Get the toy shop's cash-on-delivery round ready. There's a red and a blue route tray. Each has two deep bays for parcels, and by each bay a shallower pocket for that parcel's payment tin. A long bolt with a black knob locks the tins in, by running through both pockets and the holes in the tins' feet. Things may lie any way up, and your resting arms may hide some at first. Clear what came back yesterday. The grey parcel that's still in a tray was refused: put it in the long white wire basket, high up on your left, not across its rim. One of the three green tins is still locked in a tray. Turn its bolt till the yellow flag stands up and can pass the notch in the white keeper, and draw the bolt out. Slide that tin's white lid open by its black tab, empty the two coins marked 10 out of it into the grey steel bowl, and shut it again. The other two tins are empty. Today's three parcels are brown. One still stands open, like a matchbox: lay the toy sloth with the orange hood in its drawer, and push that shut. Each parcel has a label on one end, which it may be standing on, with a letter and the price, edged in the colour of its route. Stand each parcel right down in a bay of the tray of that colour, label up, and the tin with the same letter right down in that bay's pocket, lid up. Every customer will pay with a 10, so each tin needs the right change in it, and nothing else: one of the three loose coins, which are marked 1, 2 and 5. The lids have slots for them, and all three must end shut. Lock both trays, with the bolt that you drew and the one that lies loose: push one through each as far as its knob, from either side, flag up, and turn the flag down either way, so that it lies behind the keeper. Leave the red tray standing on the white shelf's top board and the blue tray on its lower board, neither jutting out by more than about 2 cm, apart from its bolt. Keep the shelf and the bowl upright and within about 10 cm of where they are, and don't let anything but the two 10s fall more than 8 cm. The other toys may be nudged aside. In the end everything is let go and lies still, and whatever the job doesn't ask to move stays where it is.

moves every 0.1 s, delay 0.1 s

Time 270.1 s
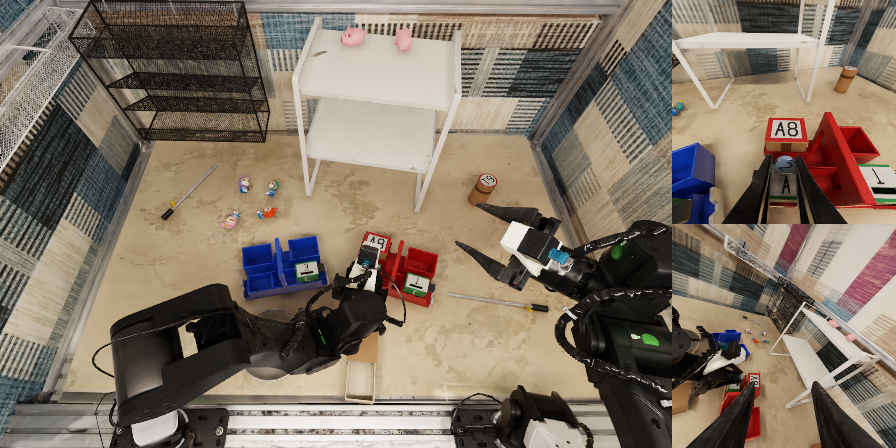C559 R548608316420510559547450572059 L517663328529529591595499470021

L501511498
L500515499
L500515501
L500513502499500502500
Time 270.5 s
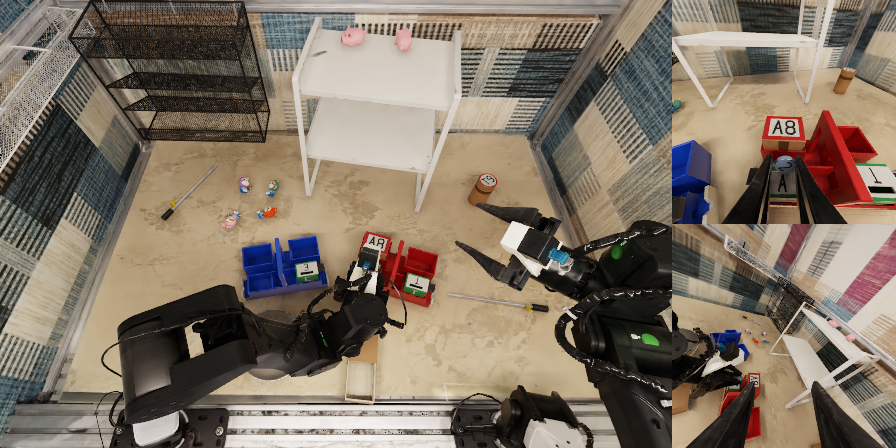C559 R548608316420510559547450572059 L518665327529528592596498471021

L500511503
L500510504
L500509504
L499509504
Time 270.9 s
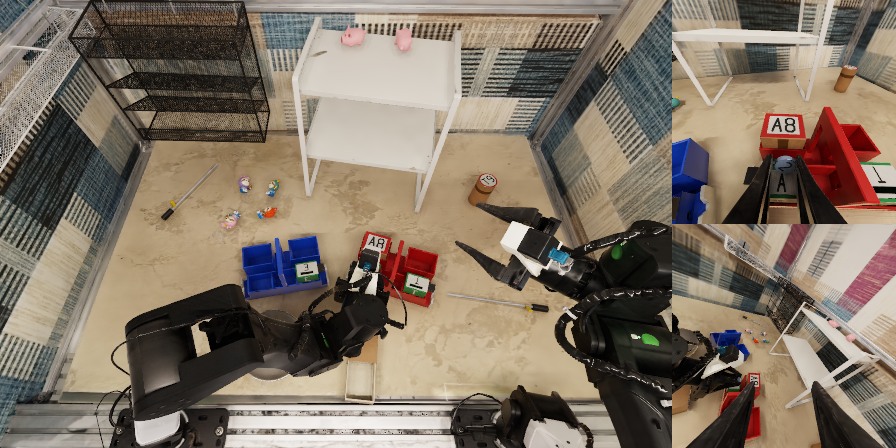C559 R548608316420510559547450572059 L518666328529528592596498471021

L499508503
L500508503
L500508502
L500508502
L499508502
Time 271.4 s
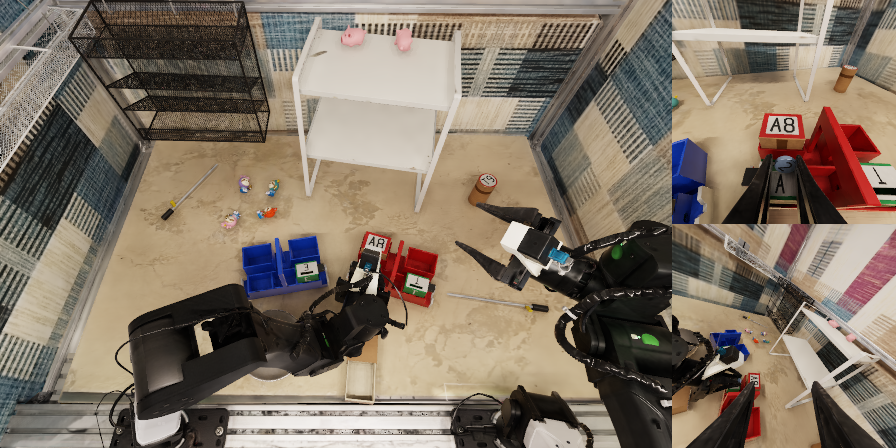C559 R548608316420510559547450572059 L519666328529528592596497471021

L499507501
L499507500
L499504500
L499503499
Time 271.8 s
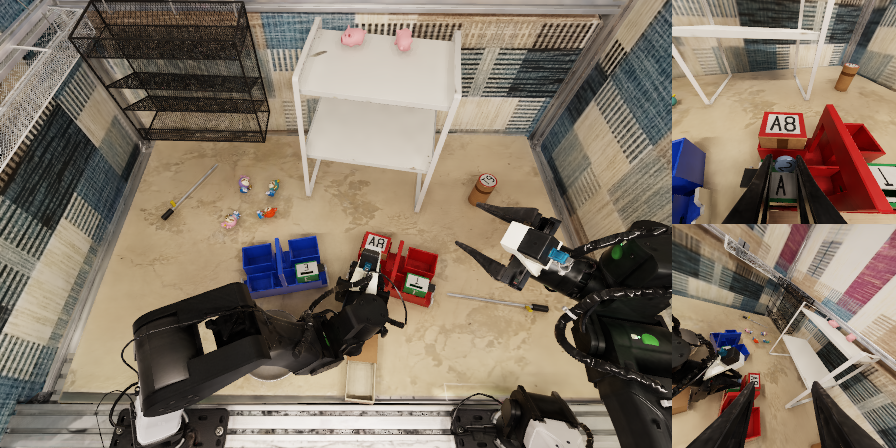C559 R548608316420510559547450572059 L518668328529528592596498471021

L499502499
L499502500
L499502500
L499502500
L499502500
L499502500
L498502500
L498502500
L498502500
L498502500499500501514
L498502500499500501509
L498502500499500501505
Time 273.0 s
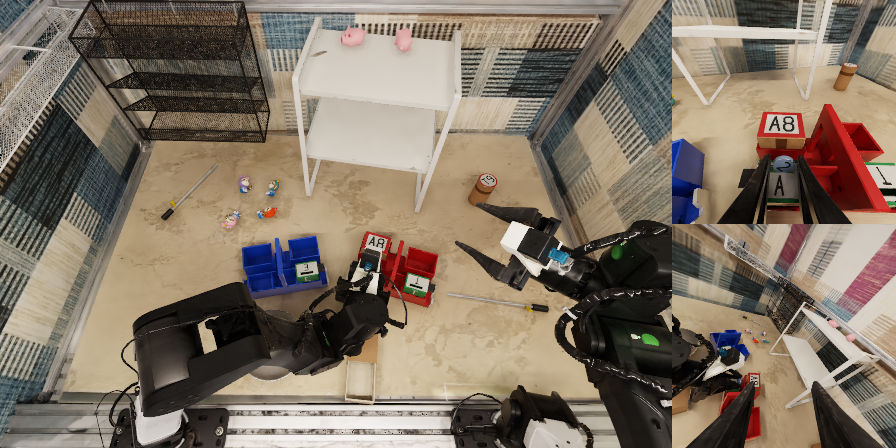C559 R548608316420510559547450572059 L519668328530528591595498469032

L497503500
L495500497499499502500
L493499495499498503500
L492492490499498503500
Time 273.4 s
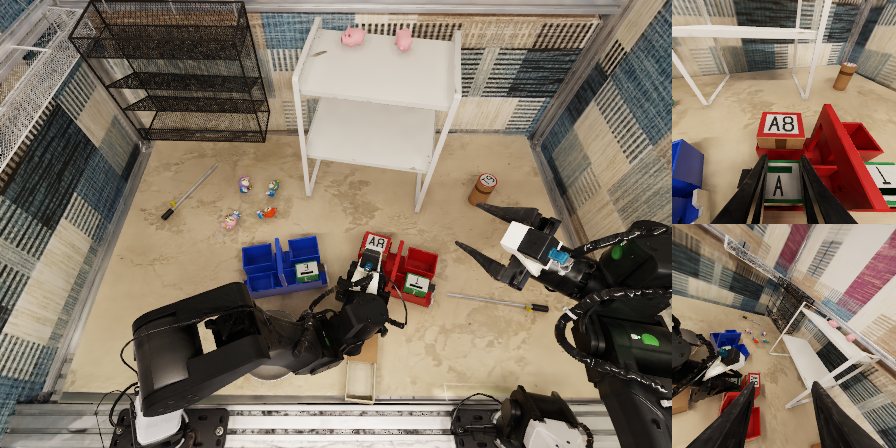C559 R548608316420510559547450572059 L519668328530529591595499469030

L492485486
L494479486501499499500
L498474487502499496500
L503474491503499493500
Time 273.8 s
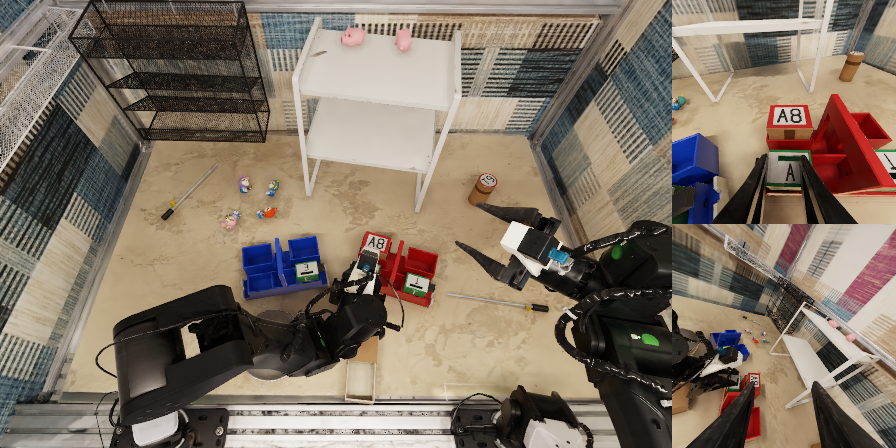C559 R548608316420510559547450572059 L515668326527534590595504470030

L504476494504499492500
L504479496504499492500
L504480496504499493500
L504480497504499492500
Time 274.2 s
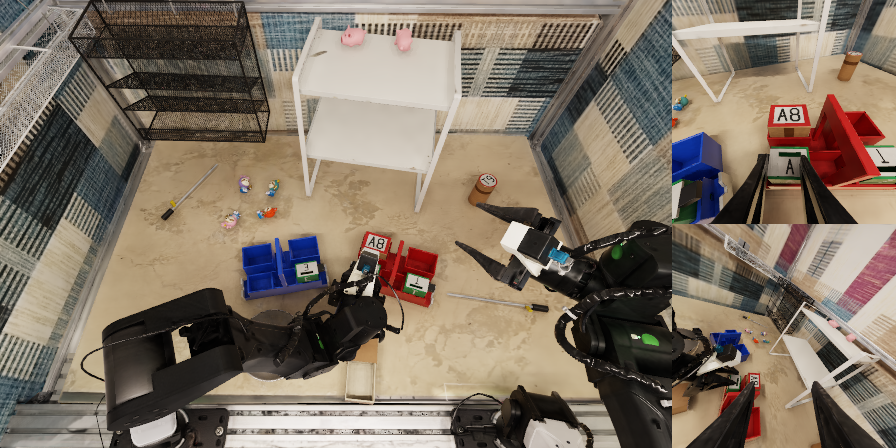C559 R548608316420510559547450572059 L515667325527534590595504469030

L505479497504499492500
L504480498504499492500
L504484499503499493500
L502490500502499496500
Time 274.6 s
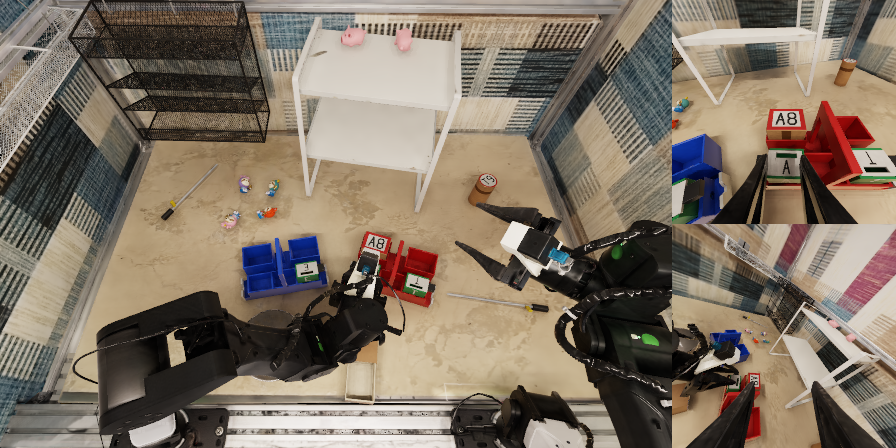C559 R548608316420510559547450572059 L516662324529531591595501470030

L501496500
hold
hold
hold
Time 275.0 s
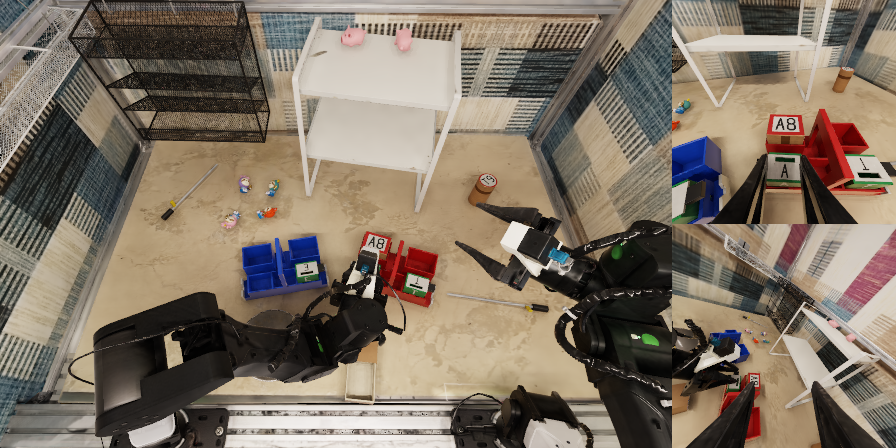C559 R548608316420510559547450572059 L516661324528529591596499471030

L498504502496506505500
L495508504493512511500
L479508514487519518500
L464509523482523524500
L449508528479526527500
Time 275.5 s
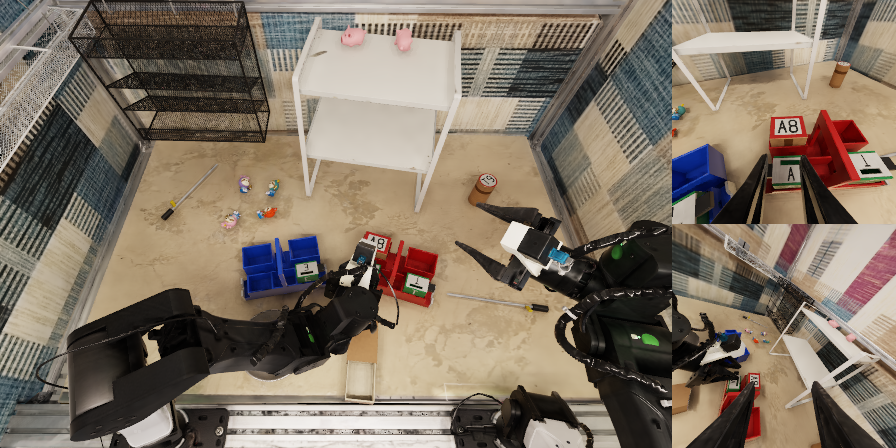C559 R548608316420510559547450572059 L510659330534538586592504462030

L445510524476530528500
L443512519473533529500
L443511516471534529500
L442510512470536529500
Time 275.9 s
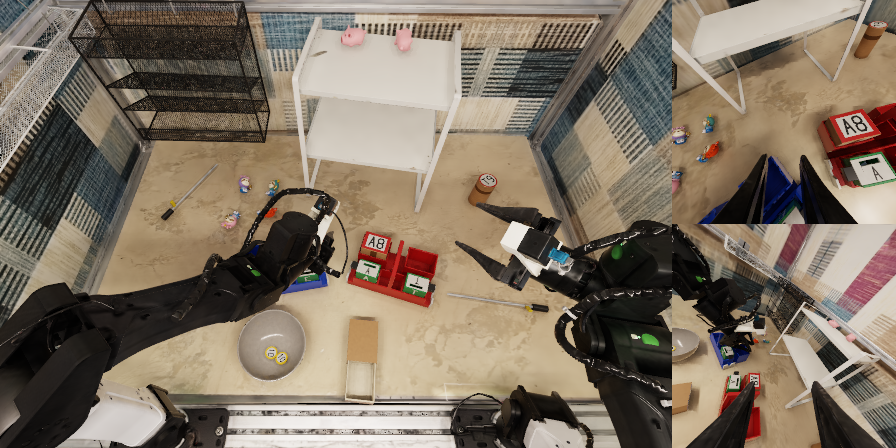C559 R548608316420510559547450572059 L488655345535562570582516445030

L439513508468537530500
L442524504465537531500
L443538500462536532500
L451549494459535533530
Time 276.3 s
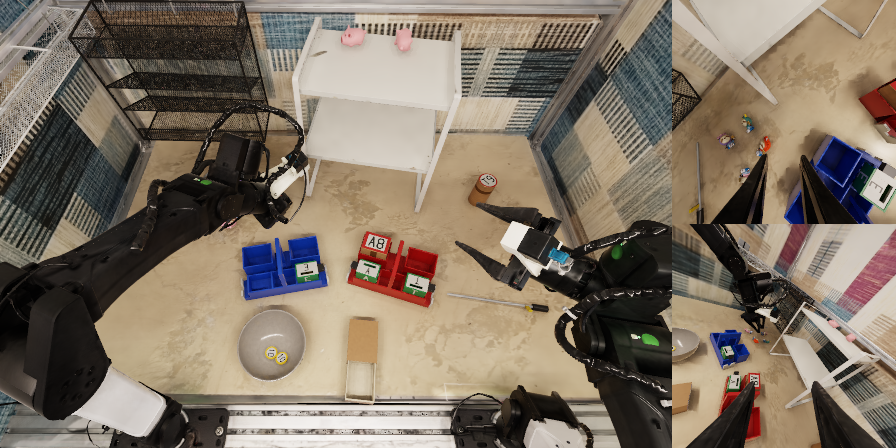C559 R548608316420510559547450572059 L467651359528584547560522424030

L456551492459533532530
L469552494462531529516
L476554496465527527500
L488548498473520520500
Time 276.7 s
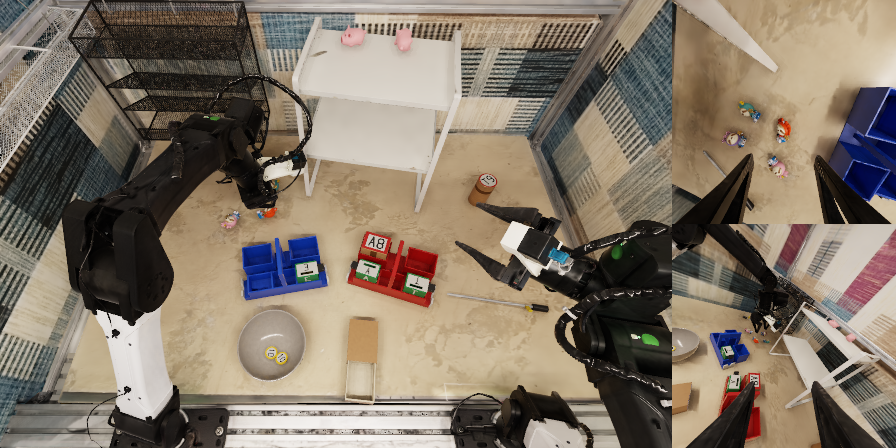C559 R548608316420510559547450572059 L459663368510598517532513406060

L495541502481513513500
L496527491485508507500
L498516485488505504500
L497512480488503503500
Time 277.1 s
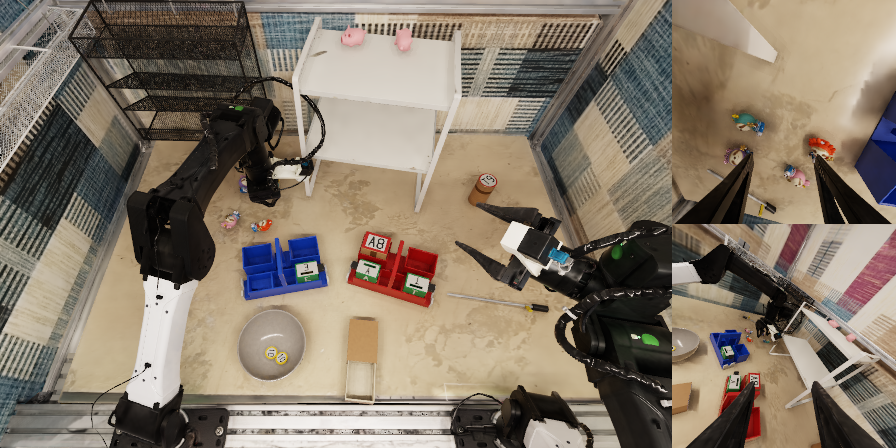C559 R548608316420510559547450572059 L458670373501600509522508403060

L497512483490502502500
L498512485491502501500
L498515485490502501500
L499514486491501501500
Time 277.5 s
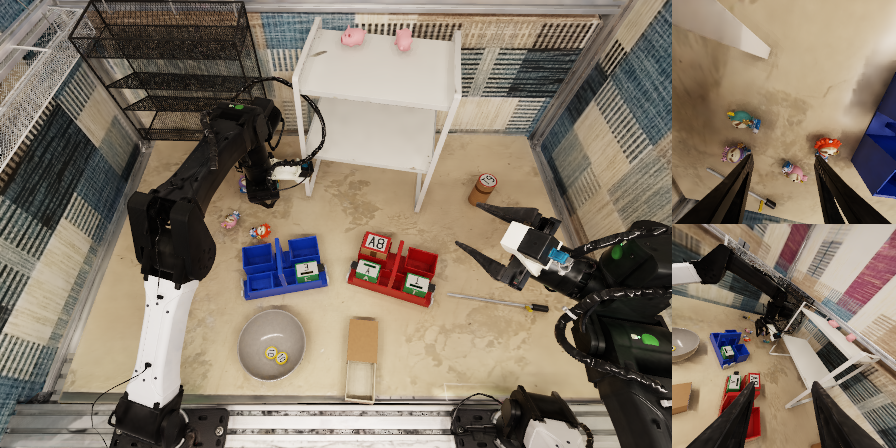C559 R548608316420510559547450572059 L457670371500600506521506402060

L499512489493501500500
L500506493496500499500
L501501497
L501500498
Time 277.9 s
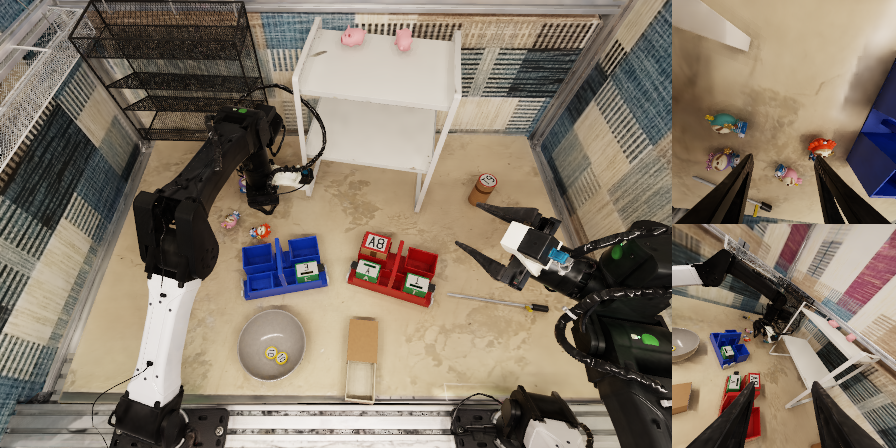C559 R548608316420510559547450572059 L457673369499600501520501402060

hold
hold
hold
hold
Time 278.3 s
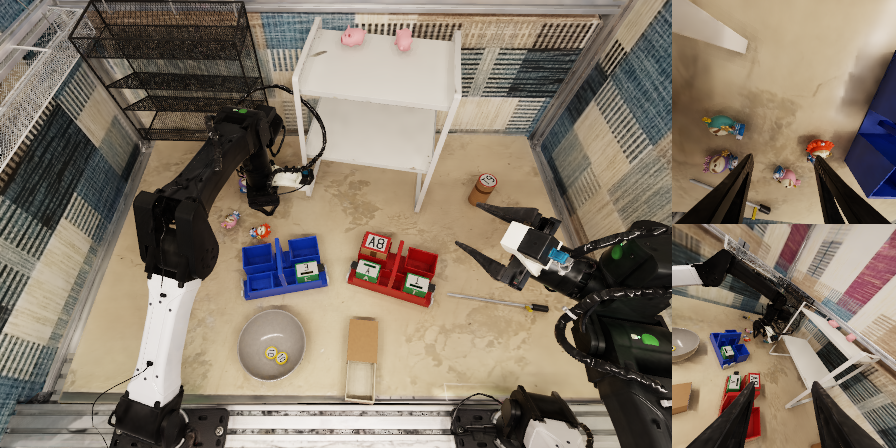C559 R548608316420510559547450572059 L457673369500600500520500402060

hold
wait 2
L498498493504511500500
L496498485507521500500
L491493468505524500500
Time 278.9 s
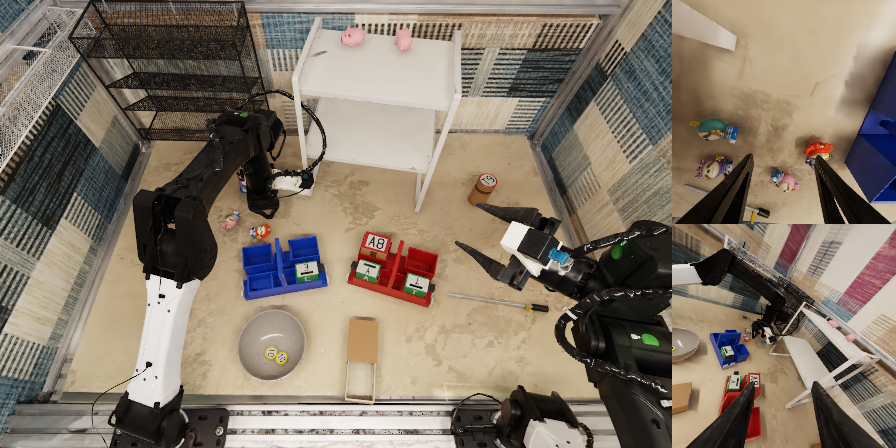C559 R548608316420510559547450572059 L456678362499600494514494401060

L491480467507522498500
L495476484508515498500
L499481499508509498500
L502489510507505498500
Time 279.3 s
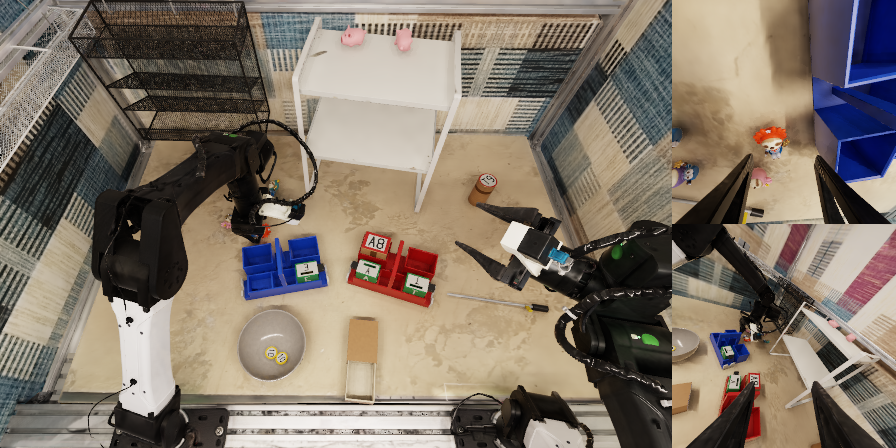C559 R548608316420510559547450572059 L453674352499600496497496400060

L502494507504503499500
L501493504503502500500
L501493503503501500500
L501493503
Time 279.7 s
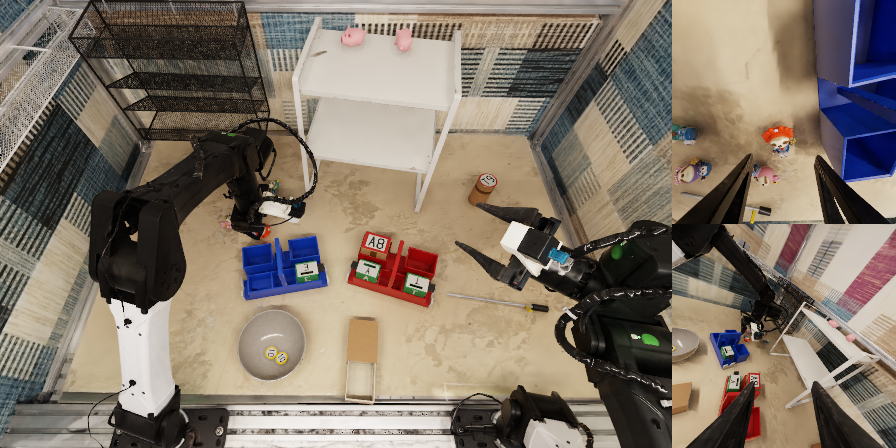C559 R548608316420510559547450572059 L453675353500600498495498400060

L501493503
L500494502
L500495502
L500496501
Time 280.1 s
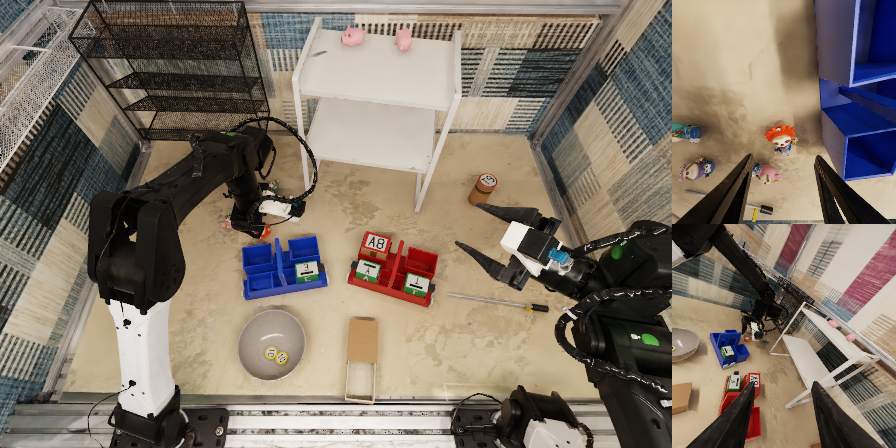C559 R548608316420510559547450572059 L454673354500600499495499400060

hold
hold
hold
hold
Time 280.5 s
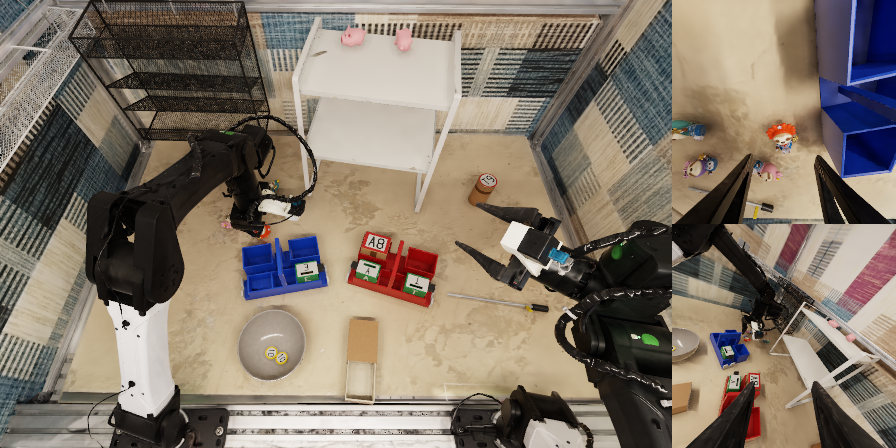C559 R548608316420510559547450572059 L454673354500600500495500400060

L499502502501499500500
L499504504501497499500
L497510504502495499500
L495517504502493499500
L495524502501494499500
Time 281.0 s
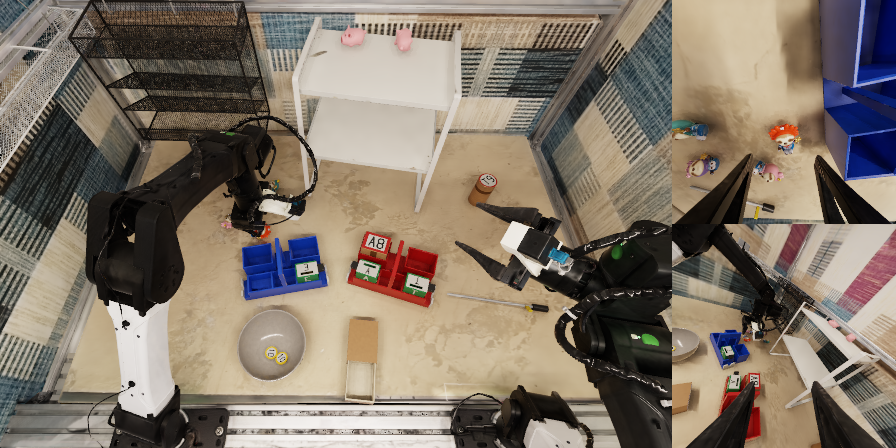C559 R548608316420510559547450572059 L454675354500600501496501400060

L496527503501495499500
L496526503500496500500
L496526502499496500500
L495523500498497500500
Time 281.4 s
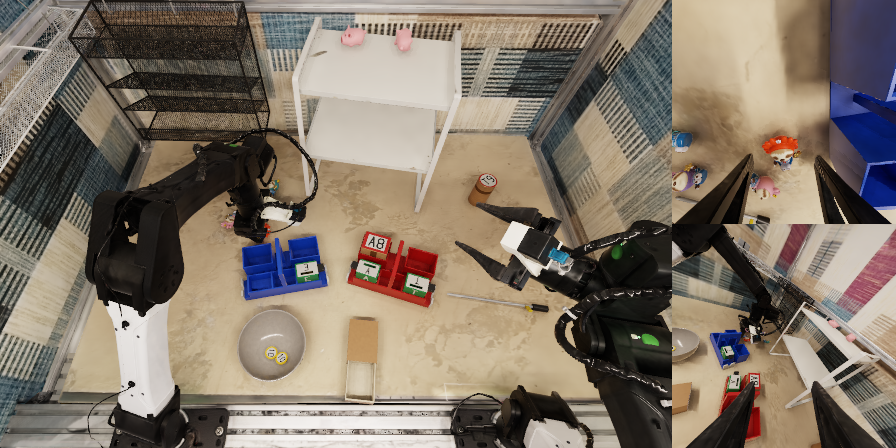C559 R548608316420510559547450572059 L454679354500600503498503400060

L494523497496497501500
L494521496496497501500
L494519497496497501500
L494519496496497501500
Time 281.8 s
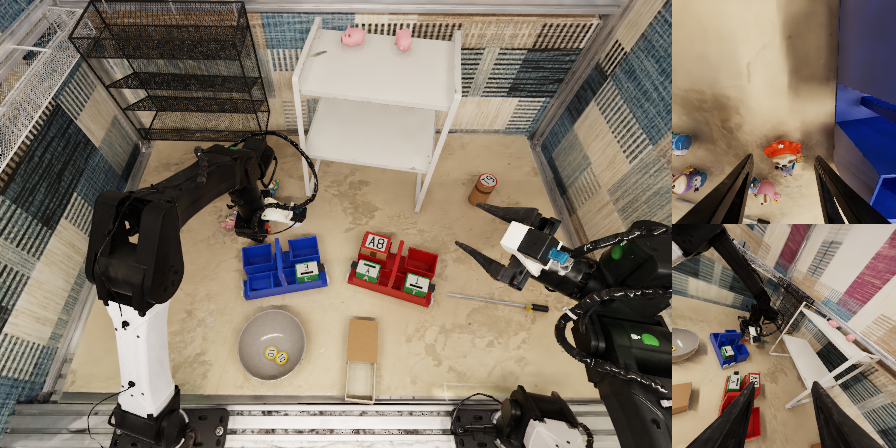C559 R548608316420510559547450572059 L454681355500600503498503400060

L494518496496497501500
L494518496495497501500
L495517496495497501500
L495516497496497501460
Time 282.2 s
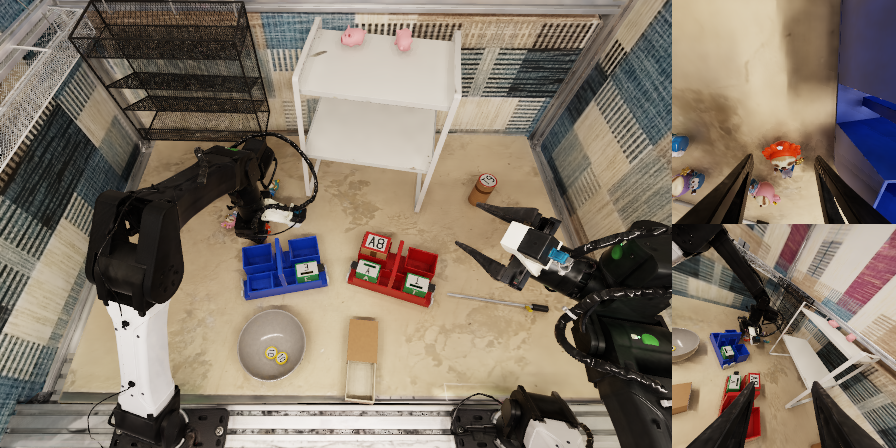C559 R548608316420510559547450572059 L453682354500600503499503400060

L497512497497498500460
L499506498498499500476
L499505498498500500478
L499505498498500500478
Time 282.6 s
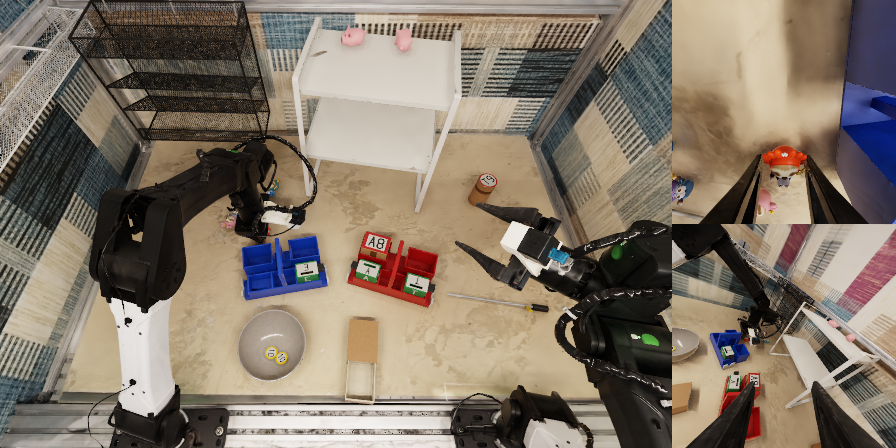C559 R548608316420510559547450572059 L453684354500600501501501400040

L499505498499500500478
L498502495497500500490
L498498493496500501490
L495486489495499501490
L493474486494498502490
L489451481494493502490
L489430482496488501490
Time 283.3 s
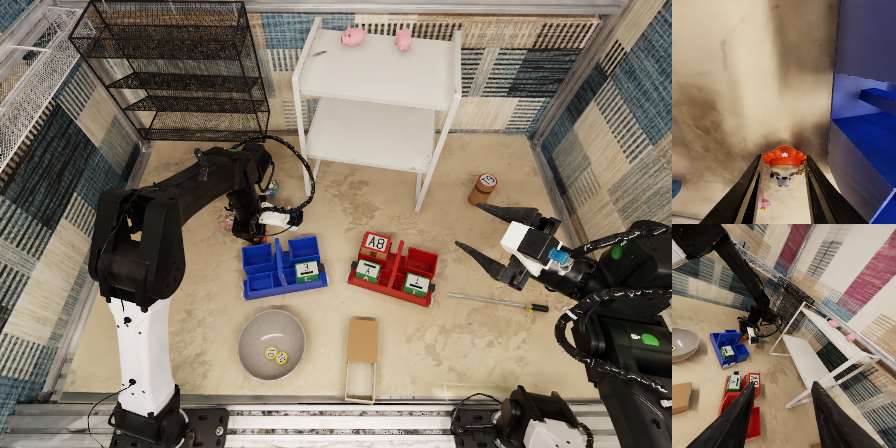C559 R548608316420510559547450572059 L450682351498600494504494400040

L494412478500479501490
L499398471503472501490
L512397460506464501490
L523403453507458501490
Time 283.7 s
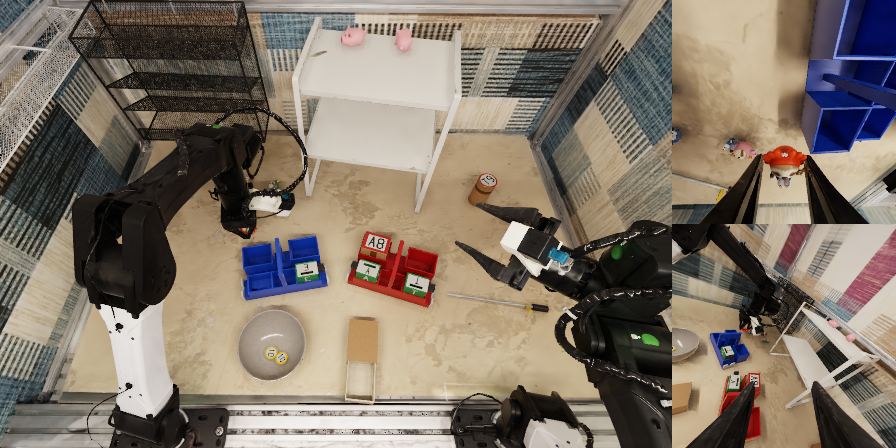C559 R548608316420510559547450572059 L448665347498600492524492403040

L540421445506455500490
L549435444505453499490
L555451442505452498490
L558461443506452498490
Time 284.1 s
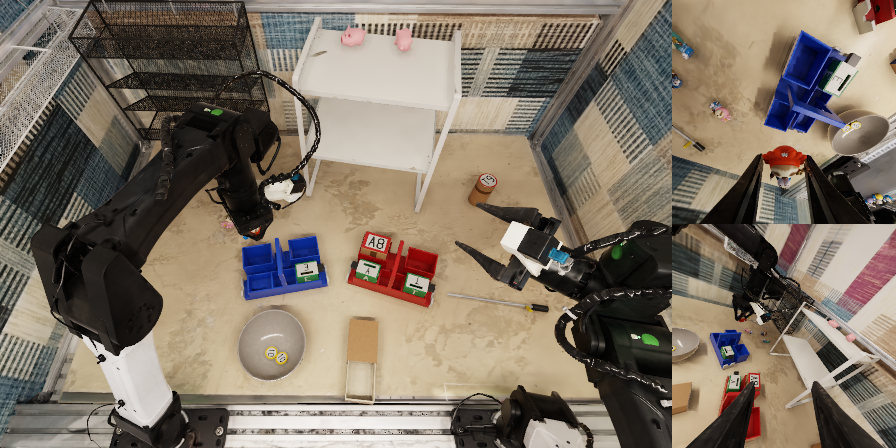C559 R548608316420510559547450572059 L464645331498600495564498423040

L561472443506454496490
L561482442506455495490
L558494443505458494490
L558499445506460493490
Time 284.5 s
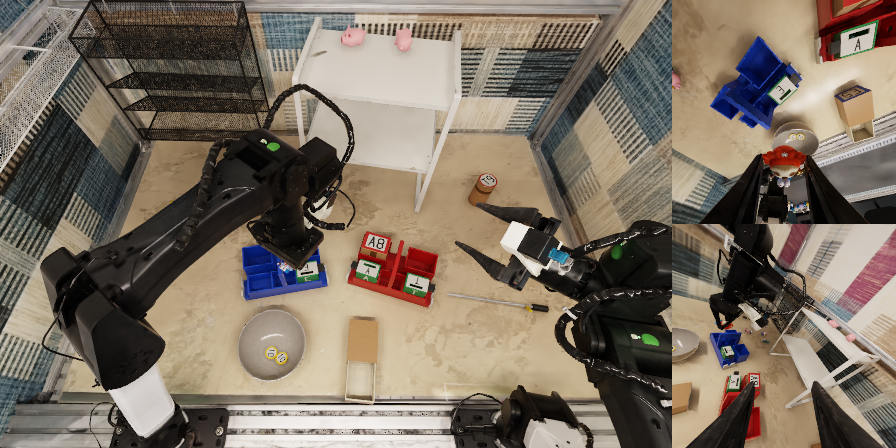C559 R548608316420510559547450572059 L484644312497600496587501452040

L557506446506464492490
L557510447506466490490
L553518447505471490490
L550524448504474489490
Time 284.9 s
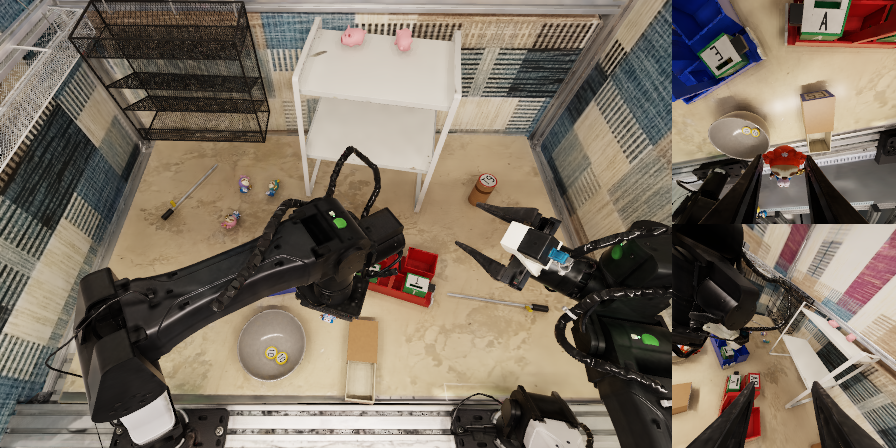C559 R548608316420510559547450572059 L502653292498600498597502478040

L542532452503480491490
L535538455502485493490
L522532466501491496490
L512524474501496498490
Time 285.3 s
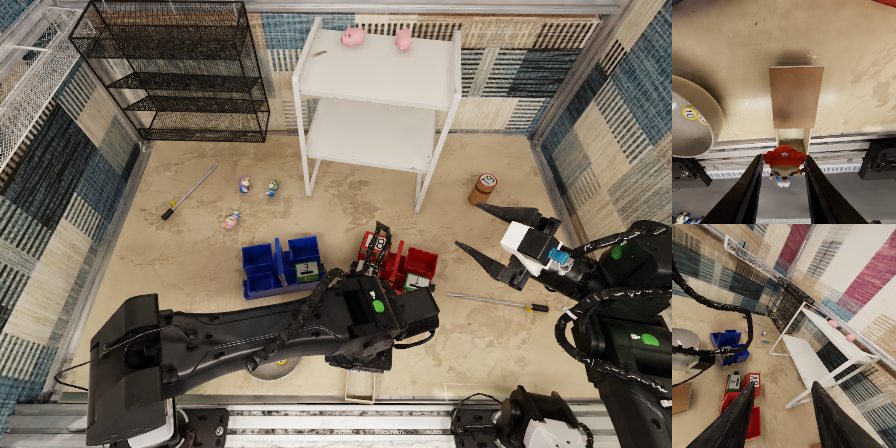C559 R548608316420510559547450572059 L510668276498600498600502491040

L508507486501498497490
L507496493502499496490
L506491496502500496490
L504491496502501497490
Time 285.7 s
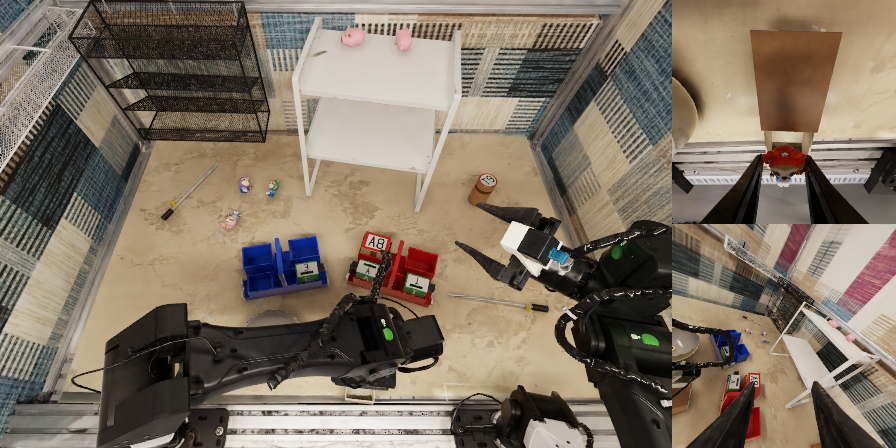C559 R548608316420510559547450572059 L511672274498600498600502494040

L503491496501502498490
L502491496
L502491497
L501491499
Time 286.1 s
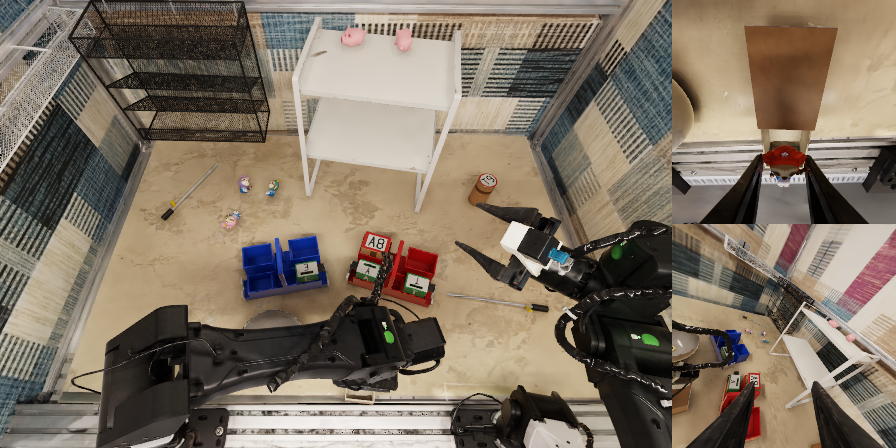C559 R548608316420510559547450572059 L512672273499600498600501493040

L501492500
L501492501
L501492501
L502492501
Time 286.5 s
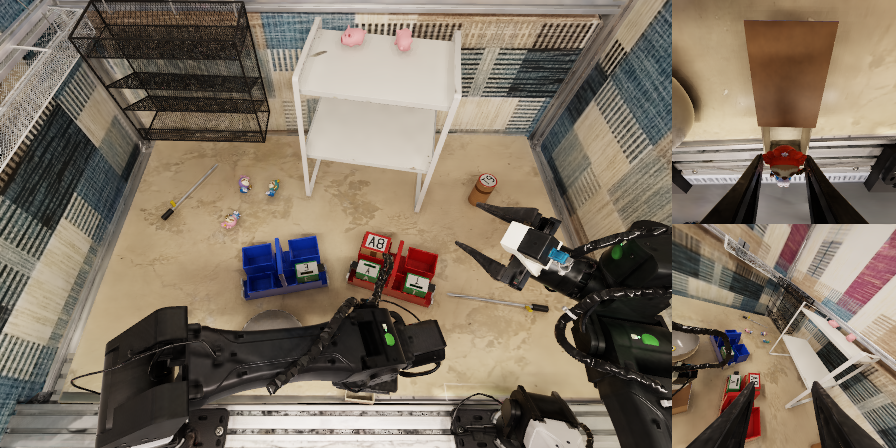C559 R548608316420510559547450572059 L511671272499600498600501493040

L502494502
L502497501
hold
hold
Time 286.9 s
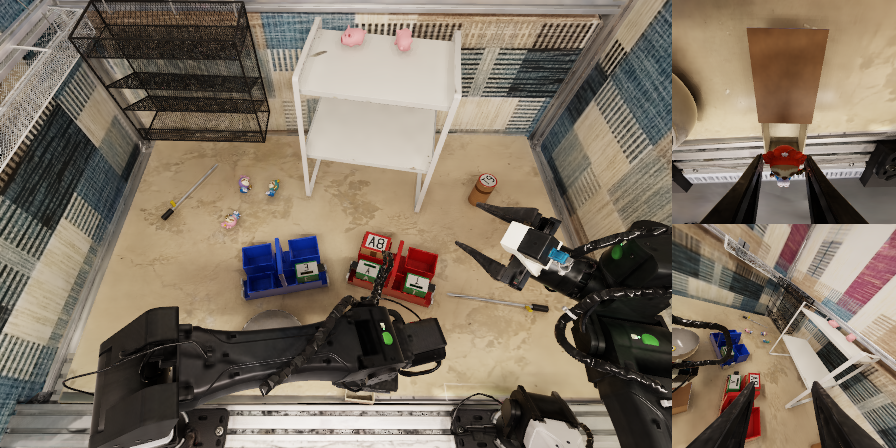C559 R548608316420510559547450572059 L512670273500600499600500493040

hold
L502504501501500499490
L504506501
L505512500
L504519499
L501523498
L497527498
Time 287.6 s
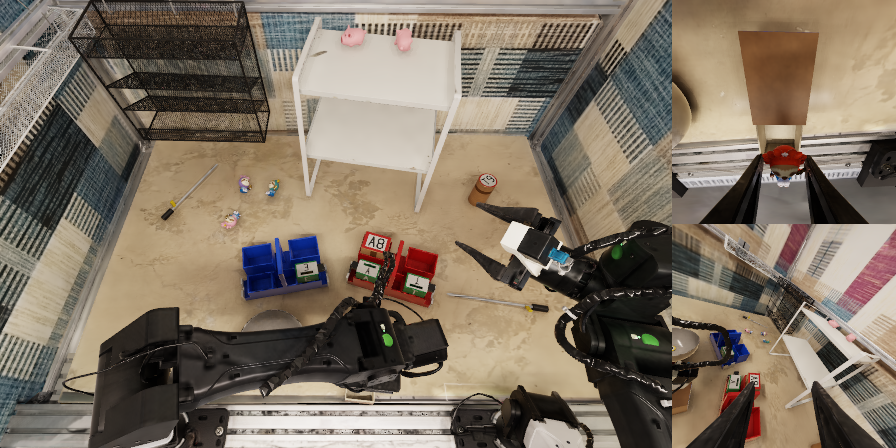C559 R548608316420510559547450572059 L513671273503600500600497492040

L495526498499500503490
L494523498499500504490
L495520499499500504490
L495519499499500504490
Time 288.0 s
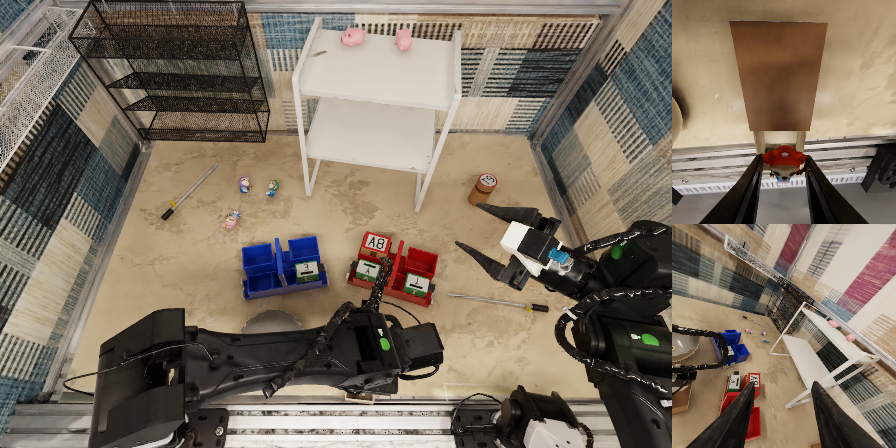C559 R548608316420510559547450572059 L513673272503600501600497492040

L495518499499500504490
L494518498499500505490
L494518498499500505490
L494517498499500505490
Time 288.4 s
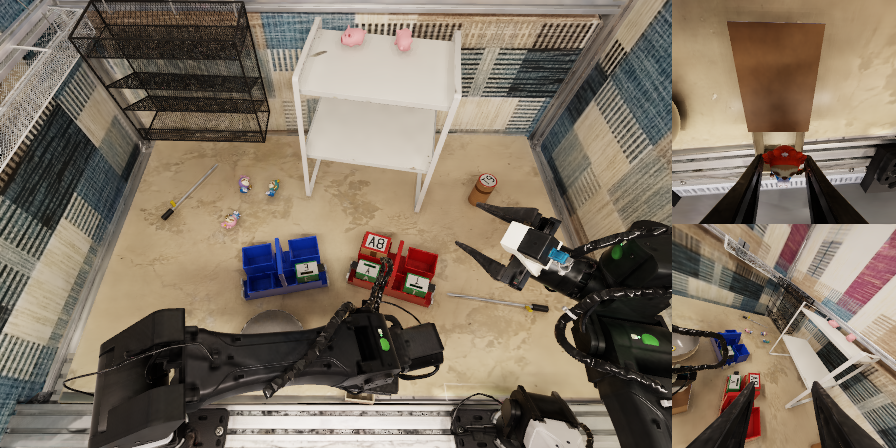C559 R548608316420510559547450572059 L513674272503600501600497492040

L494515498499500504514
L496509499499500502507
L498505500
L496505500
